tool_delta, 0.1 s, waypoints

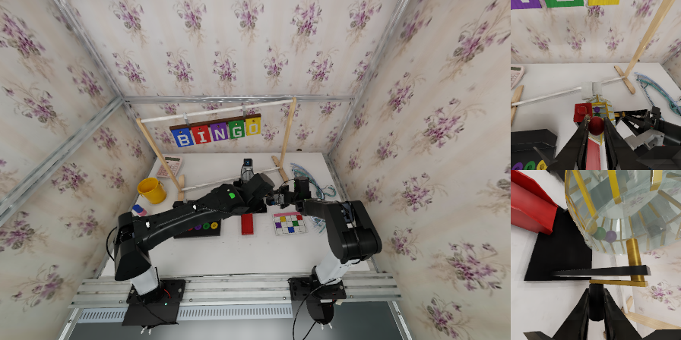R 81 710 439, -73 50 48, -6 -73 68, 18. L -22 540 397, 0 51 86, 100 -1 0, 21. Camera 791, 1 77 64, 100 -1 0

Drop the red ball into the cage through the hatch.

R500500500500500501495 L502507512501502502496
